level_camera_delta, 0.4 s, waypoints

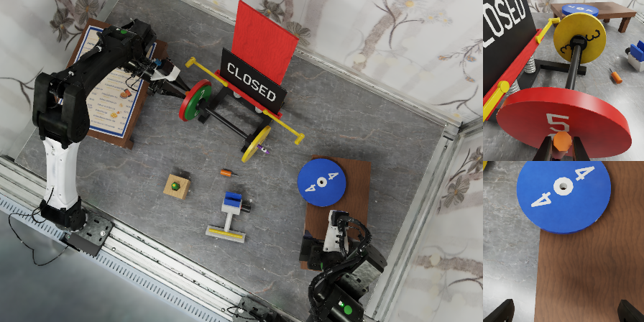R 199 872 -31, 4 84 54, 100 1 -9, 88. L -161 918 357, 83 35 -43, -44 -5 -90, 20. Camera 1022, -1 98 18, 100 1 0

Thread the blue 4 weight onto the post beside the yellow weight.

R489499529493501458501 L486447514502500498501
